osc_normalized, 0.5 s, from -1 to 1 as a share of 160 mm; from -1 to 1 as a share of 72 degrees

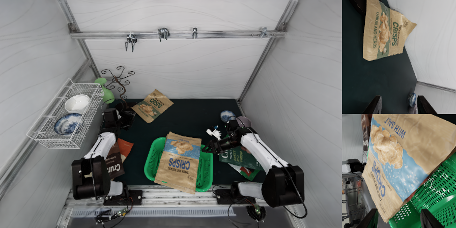R 196 -148 171, -4 80 -59, 27 -56 -78, 50. L 416 282 202, 81 -36 -46, 36 -33 88, 42. Camera -132 50 885, 64 -1 -77, -1 -100 0

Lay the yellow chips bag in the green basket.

[0.034, -0.084, 0.094, 0.005, -0.002, -0.004, -0.17, 0.000, 0.000, 0.000, 0.000, 0.000, 0.000, 0.07]
